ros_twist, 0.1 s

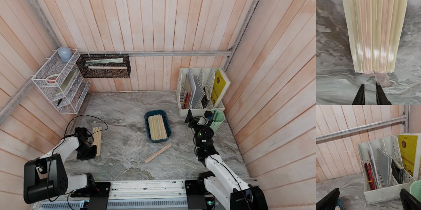R 333 -286 259, 100 -8 4, -7 -97 -21, 91. L 171 346 27, -1 -1 -100, 18 -98 0, 17. Camera -122 -53 885, 63 -1 -77, -2 -100 0

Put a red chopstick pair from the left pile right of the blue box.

right_twist: {linear: {x: 0.000, y: 0.000, z: 0.000}, angular: {x: 0.00, y: 0.00, z: 0.00}}
right_gripper: {position: 0.091}
left_twist: {linear: {x: 0.021, y: 0.013, z: -0.024}, angular: {x: 0.00, y: 0.00, z: 0.00}}
left_gripper: {position: 0.017}
